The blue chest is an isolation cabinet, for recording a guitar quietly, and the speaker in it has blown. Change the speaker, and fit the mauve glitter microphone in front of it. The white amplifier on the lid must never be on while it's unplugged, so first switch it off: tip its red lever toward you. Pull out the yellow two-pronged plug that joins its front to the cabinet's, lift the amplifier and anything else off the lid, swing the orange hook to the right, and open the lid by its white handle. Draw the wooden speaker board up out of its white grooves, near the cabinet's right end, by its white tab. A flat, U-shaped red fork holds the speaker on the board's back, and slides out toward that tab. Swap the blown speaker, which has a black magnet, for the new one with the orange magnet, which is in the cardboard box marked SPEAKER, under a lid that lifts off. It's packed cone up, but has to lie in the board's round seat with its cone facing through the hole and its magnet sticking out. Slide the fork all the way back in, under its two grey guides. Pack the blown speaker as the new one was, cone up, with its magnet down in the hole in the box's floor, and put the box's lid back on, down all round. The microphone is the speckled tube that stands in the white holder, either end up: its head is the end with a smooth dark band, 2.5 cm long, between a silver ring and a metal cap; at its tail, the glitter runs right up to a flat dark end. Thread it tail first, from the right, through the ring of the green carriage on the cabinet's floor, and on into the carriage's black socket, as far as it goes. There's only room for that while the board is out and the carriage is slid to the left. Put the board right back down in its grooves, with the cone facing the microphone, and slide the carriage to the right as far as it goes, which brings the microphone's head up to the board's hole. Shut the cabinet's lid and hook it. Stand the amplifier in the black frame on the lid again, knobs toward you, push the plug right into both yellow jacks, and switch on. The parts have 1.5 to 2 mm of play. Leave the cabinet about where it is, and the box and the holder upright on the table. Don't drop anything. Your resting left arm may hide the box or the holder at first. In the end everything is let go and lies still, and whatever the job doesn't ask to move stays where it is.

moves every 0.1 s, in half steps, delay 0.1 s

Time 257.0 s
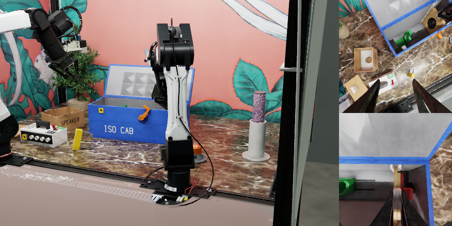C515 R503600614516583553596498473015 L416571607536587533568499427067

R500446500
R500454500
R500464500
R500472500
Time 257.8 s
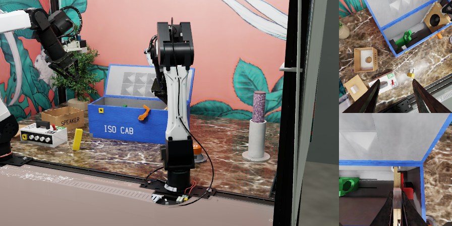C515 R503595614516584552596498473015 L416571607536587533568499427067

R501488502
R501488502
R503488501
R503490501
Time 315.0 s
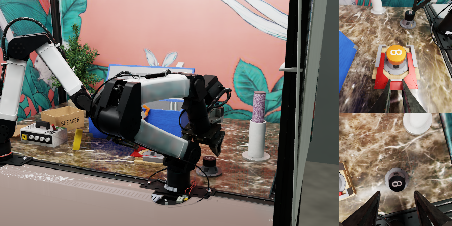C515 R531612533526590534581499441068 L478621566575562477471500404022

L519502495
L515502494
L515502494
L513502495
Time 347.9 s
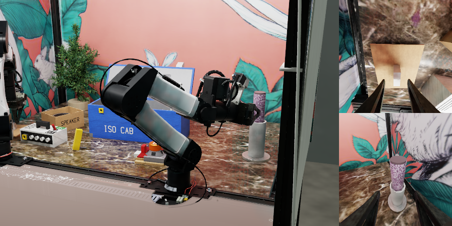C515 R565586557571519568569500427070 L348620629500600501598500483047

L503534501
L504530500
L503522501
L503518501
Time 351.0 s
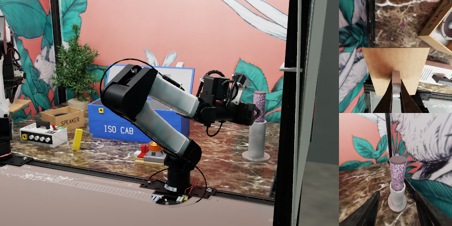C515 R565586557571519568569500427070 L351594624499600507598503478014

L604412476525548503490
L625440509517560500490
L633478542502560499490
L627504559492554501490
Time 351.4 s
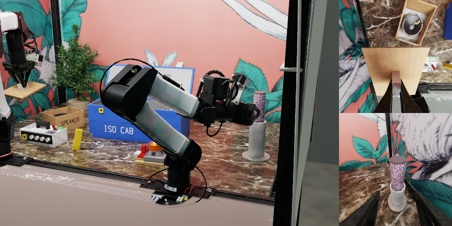C515 R565586557571519568569500427070 L369581621501598518587508452014

L600544584480538503490
L576570600472524506490
L543582586477510507490
L524580564482504504490
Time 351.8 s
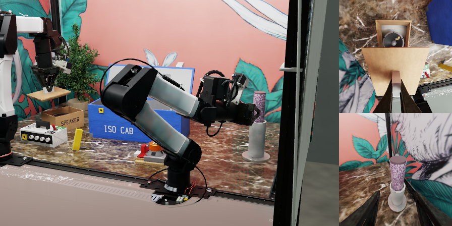C515 R565586557571519568569500427070 L387593638502600501574499432014

L509540531494502502490
L505502519
L503482514508500499490
L502480512508500499490
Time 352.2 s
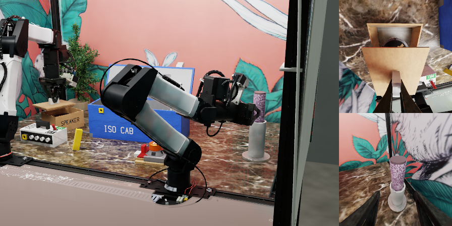C515 R565586557571519568569500427070 L388601640500600494573496432014

L501484508506500498490
L500484506
L501486504
L501490502
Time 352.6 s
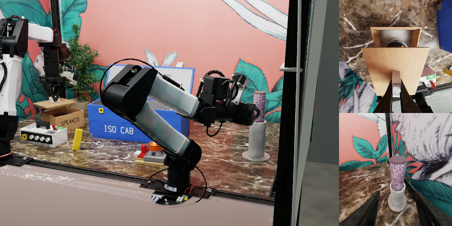C515 R565586557571519568569500427070 L388599641501600497573497432014

L500492500
L500492500
L500494500
L502496499
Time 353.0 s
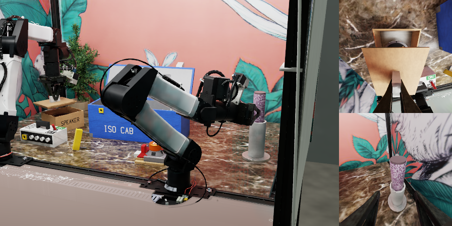C515 R565586557571519568569500427070 L388599642501600497573498432014

L501496497
L499496498
hold
hold
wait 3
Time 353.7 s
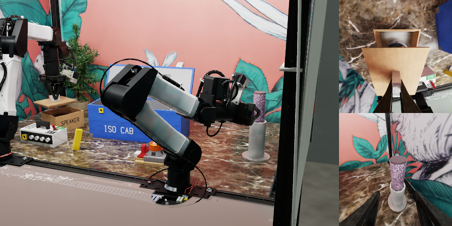C515 R565586557571519568569500427070 L388598642501600498573498432014

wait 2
L508510504
L515516507494500500490
L519522510492500501490
L522526513489500500490
L519532510487498500490
L511530507490496502490
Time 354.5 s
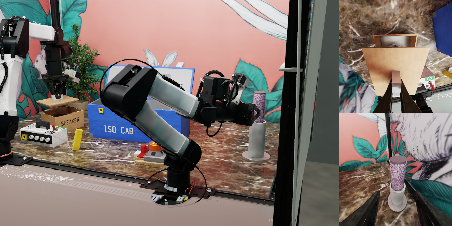C515 R565586557571519568569500427070 L391599643502600497572497430014

L510528505490496502490
L511526507490496502490
L514530508489496500490
L514532508487496500490
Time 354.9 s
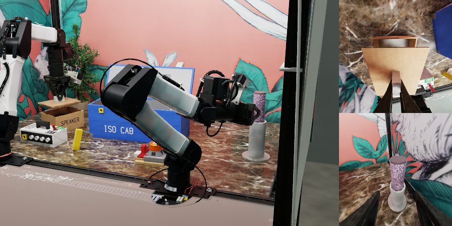C515 R565586557571519568569500427070 L392600644502600496572496431014

L510528503490498502490
L508522504492498501490
L504518500492498501490
L503518501492496501490
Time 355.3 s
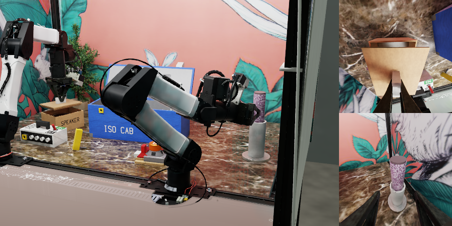C515 R565586557571519568569500427070 L393601645502600495572495431014

L503520501493496503490
L503522501493496503490
L502520499493498503490
L500510500
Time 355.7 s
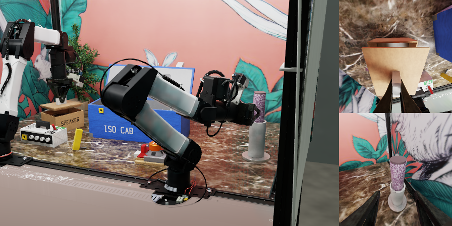C515 R565586557571519568569500427070 L393603645502600492573494432014

hold
hold
hold
hold
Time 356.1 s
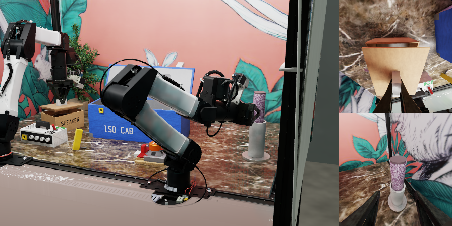C515 R565586557571519568569500427070 L393604645501600491573493432014

hold
L500504500
L500510500501500497490
L500514500
L500520500
L500522500
L500522500
L501518502
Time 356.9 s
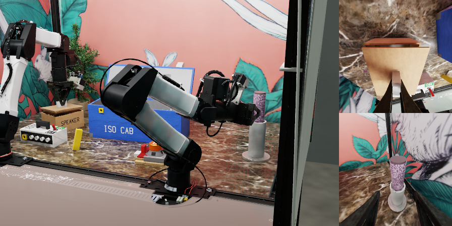C515 R565586557571519568569500427070 L394606645502600491573493432014

L501514502
L500510506
L499510509
L500510513
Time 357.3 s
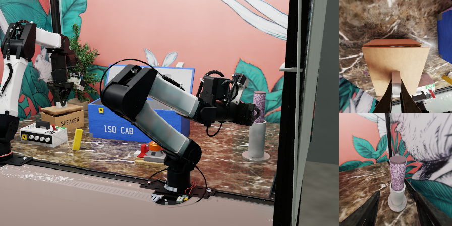C515 R565586557571519568569500427070 L394607645502600491573493432014

L500510517
L498506518
L497504516
L497506514504500499490
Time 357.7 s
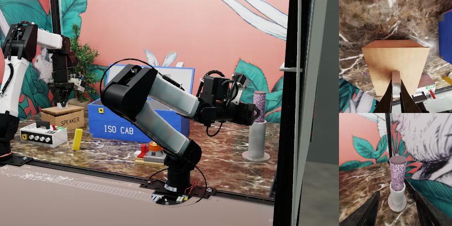C515 R565586557571519568569500427070 L394607646501599490573492432014

L498508511506502500490
L497512510511502500490
L497514510515502501490
L498512507518502502490
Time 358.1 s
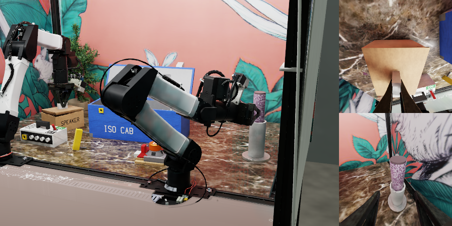C515 R565586557571519568569500427070 L394608646501600491573493432014

L496512508518502502490
L496514506518500502490
L497516503516500503490
L497514503512500504490
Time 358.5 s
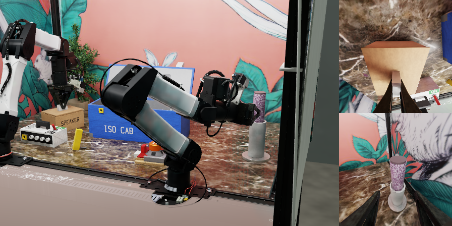C515 R565586557571519568569500427070 L394609646501600498573498431014

L497512503507500502490
L497510503
L497510503
L496510501
L495510504
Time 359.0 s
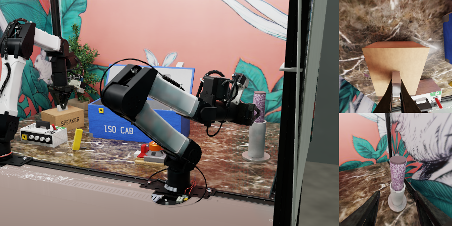C515 R565586557571519568569500427070 L394609646501600499573499431014

L496510501
L496510501
L496510501
L496510501503500501525
L496510501503500501525
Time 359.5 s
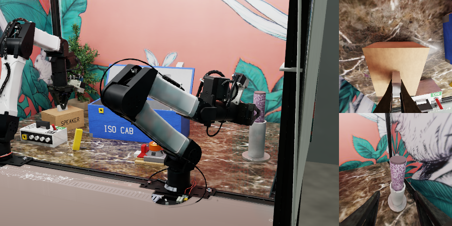C515 R565586557571519568569500427070 L394610646501600500573499431018

L496508501503500501520
L497504503
L499504503
L499504503
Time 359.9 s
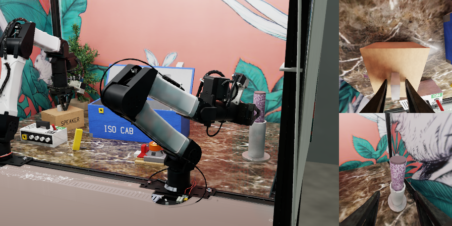C515 R565586557571519568569500427070 L394610646501600500572499431037

L499504503
L499504503
L499504503
L499502503
L499504503
L499504503
L497502503
L497504503
L499470503
L500436500
L500420500
L499416498
L536424461514506492500
L576422429528512483500
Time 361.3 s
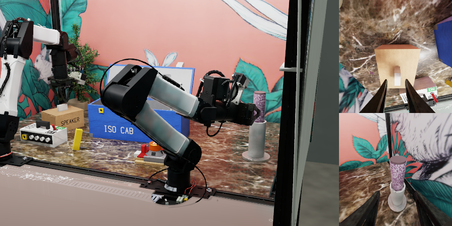C515 R565586557571519568569500427070 L395601648502600504573501431038

L612414405542520469500
L631400412554522456500
L637412427554522444500
L642428434548522439500
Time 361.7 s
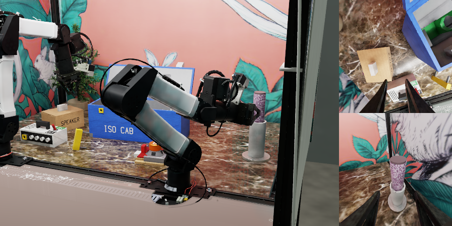C515 R565586557571519568569500427070 L413589628519596523561507421038

L650450433539524434500
L658458432535528429500
L665460427531530422500
L668452428528532417500
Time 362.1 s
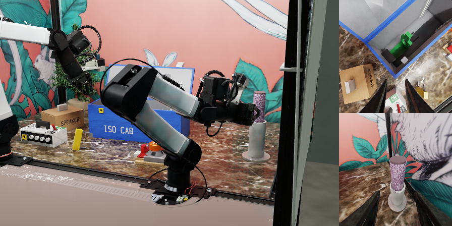C515 R565586557571519568569500427070 L434589612547583530548504413038

L624444462524520433500
L581436493518508451500
L546432519514500465500
L527444515510498475500
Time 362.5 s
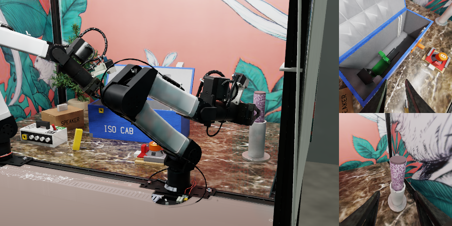C515 R565586557571519568569500427070 L447588606565570529541500409038

L517456511508500482500
L511462507507500485500
L508468505507502489500
L506478504504502492500
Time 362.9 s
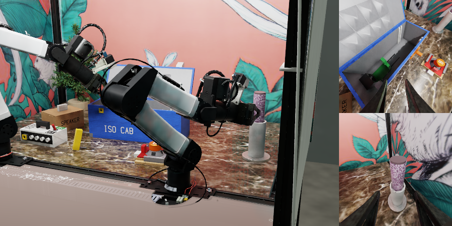C515 R565586557571519568569500427070 L449584607571563532541500409038

L503490503
L501496502
hold
hold
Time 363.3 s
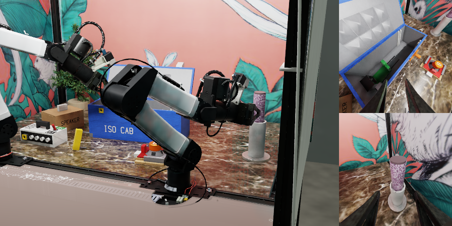C515 R565586557571519568569500427070 L450583607572562531541499409038

hold
hold
hold
hold
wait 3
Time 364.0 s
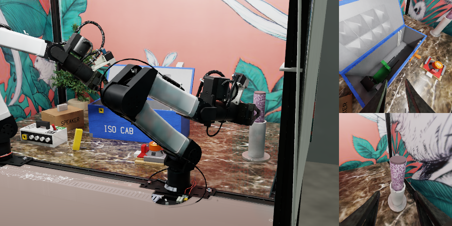C515 R565586557571519568569500427070 L450582607572562532541499409038

hold
R516500513
R529502525
R540498532
R541484534502500495500
R534460528508498488500
